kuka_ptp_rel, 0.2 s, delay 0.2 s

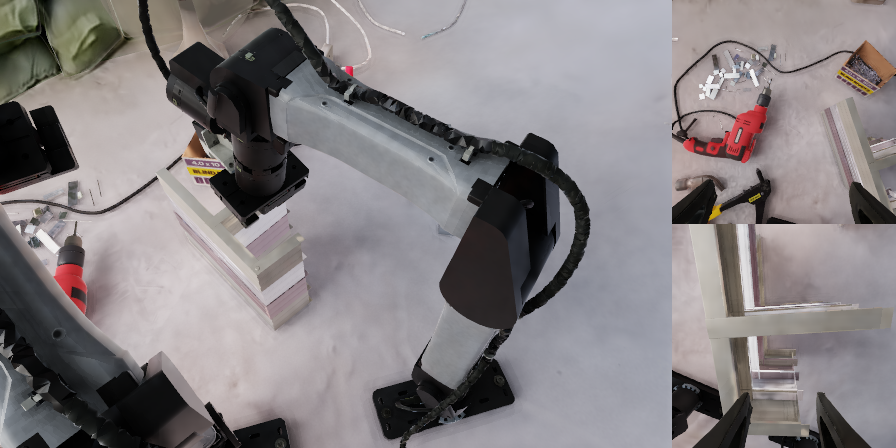R joints 40 92 94 -81 2 11, 250 34 222, 18 10 -98, 48 -88 0, 49. L joints 26 78 110 -89 7 11, 254 265 362, 54 13 -83, 22 -98 -1, 93. Camera -123 31 712, 55 -15 -82, -26 -96 0

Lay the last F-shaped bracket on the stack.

R: PTP_REL {A1 -4.73, A2 -1.23, A3 -1.88, A4 0.15, A5 -0.31, A6 -0.93}
R: GRIP(49.7)
